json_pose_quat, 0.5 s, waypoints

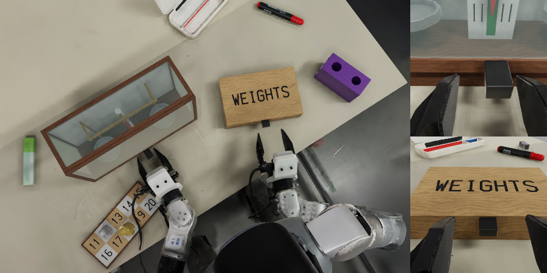R 204 -186 69, 91 -38 -16, -39 -92 0, 49. L 325 74 24, 98 -1 -20, -1 -100 -1, 40. Camera 151 26 952, 15 -10 -98, -54 -84 0
{"right": {"position": [0.204, -0.186, 0.069], "rotation": [0.128, 0.748, -0.149, 0.633], "gripper": 0.049}, "left": {"position": [0.325, 0.074, 0.024], "rotation": [0.002, 0.776, -0.008, 0.631], "gripper": 0.040}}

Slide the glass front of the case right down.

{"right": {"gripper": 0.050}, "left": {"position": [0.313, 0.070, 0.033], "rotation": [0.010, 0.775, -0.009, 0.631]}}
